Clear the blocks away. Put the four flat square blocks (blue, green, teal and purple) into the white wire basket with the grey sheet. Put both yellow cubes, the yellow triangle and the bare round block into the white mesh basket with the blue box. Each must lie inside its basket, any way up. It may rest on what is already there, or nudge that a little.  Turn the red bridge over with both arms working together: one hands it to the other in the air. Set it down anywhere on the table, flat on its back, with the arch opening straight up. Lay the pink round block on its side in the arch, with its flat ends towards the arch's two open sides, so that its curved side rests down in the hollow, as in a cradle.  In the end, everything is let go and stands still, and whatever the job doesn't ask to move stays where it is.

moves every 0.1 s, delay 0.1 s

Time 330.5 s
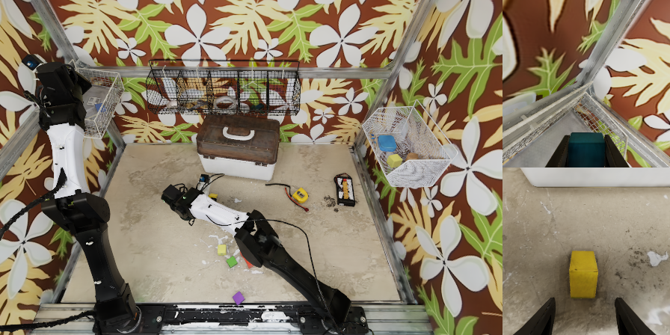C552 R460719380522576561596494473058 L359613435455513588577455546029

R499497516503499505500 L498544508489499491490
R496493513503499505500 L497543509490499492490
R495492511503499505500 L497543509490499493490
R496490511503499504500 L497541509491499494490
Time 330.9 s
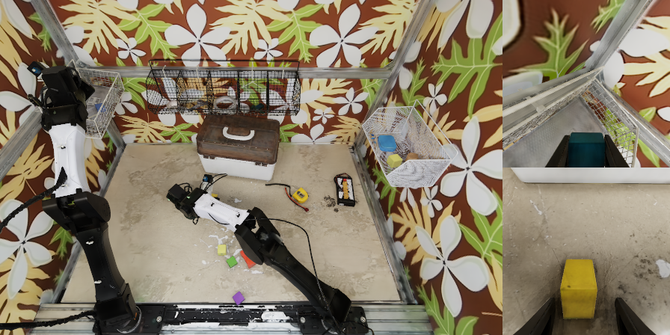C552 R462723383521576561596494474058 L358620435455522587573453550029

R497492509503499504500 L498536509492500495490
R498493509502500503500 L498536509492500495490
R499492508502500503500 L498535509492500496490
R498490509502500504500 L498535509493500496490
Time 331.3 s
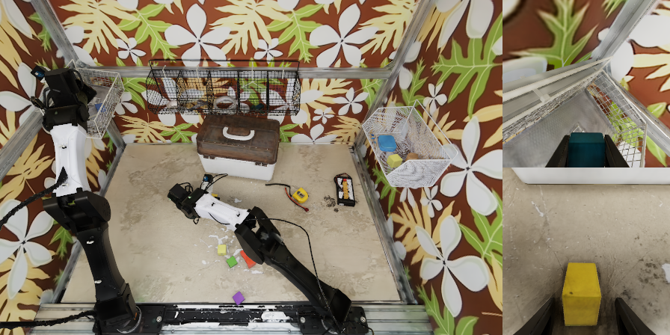C552 R462724384520576562597495474058 L358624435456527585571453552029

R498492510502500504500 L498533508493500496490
R498492509502500503500 L499532508493500496490
R498492507502500503500 L499522507495500497490
R497492506502500503500 L499520507496500497490
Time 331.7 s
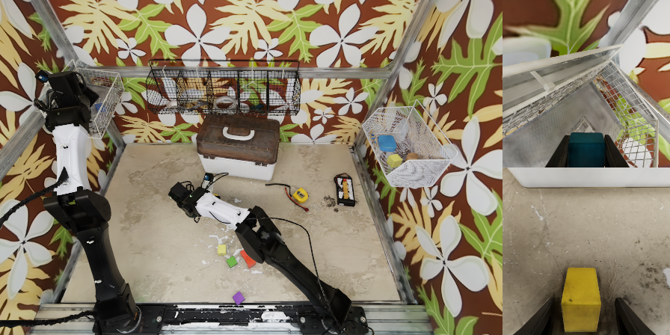C552 R462723386520576562597496474058 L358629436456531584570454554029

R497492505502500503500 L499520507496500498490
R498493505502500503500 L499521506496500498490
R498493505502500503500 L499520506496500498490
R498492505 L499519506496500498490
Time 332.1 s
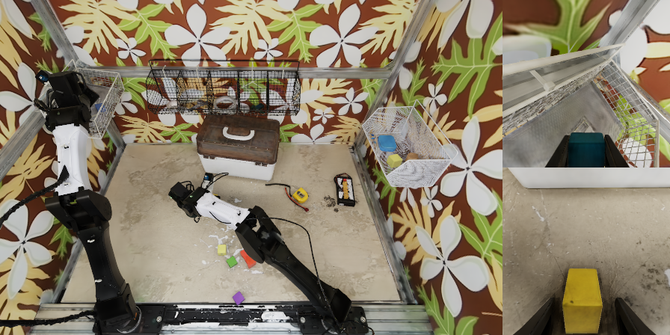C552 R462724386519575563597496474058 L358629436456532584570453554029

R499492503 L499515505497500499490
R499492502 L499513504
R499492501 L500507502
R498493501 L501504501
